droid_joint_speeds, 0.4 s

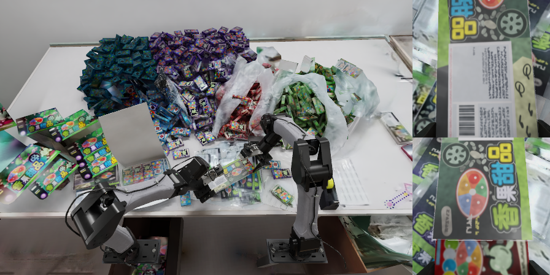R joints 8 125 96 -76 -32 -114, 340 -165 57, -30 51 -81, 88 48 -3, 80. L joints -49 91 51 -17 5 13, 242 17 60, 28 -45 -85, -89 -46 -5, 86. Camera -96 4 917, 56 2 -83, 0 -100 -3

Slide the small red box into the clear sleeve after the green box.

[0.02, 0.00, 0.01, -0.01, 0.00, 0.00, 0.17, 0.00, 0.00, 0.00, 0.00, 0.00, 0.00, 0.18]
